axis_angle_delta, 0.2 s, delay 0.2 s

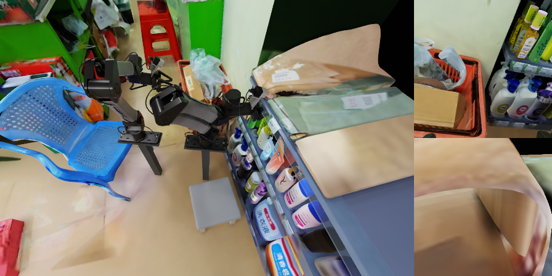R 90 -447 202, 15 -99 8, -99 -15 0, 40. L 244 40 165, 23 -93 -28, -92 -30 26, 76. Camera -498 -226 786, 56 6 -83, 10 -99 0

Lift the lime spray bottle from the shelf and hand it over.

right position: 0.0 0.0 -0.4; rotation: 0.74 0.67 0.05 1.0; gripper: 2.0
left position: 0.0 0.0 0.0; rotation: 0.37 0.44 0.82 0.1; gripper: 7.6
